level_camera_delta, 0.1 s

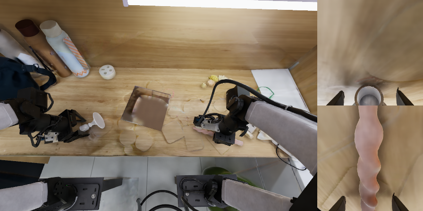R 261 529 141, 8 100 -2, 32 -1 95, 54. L -297 529 170, 38 90 19, -45 0 89, 62. Camera 547, 2 88 47, 100 -2 0

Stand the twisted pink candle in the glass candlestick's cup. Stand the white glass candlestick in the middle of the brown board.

R502501500499501500499 L502500499500502501499
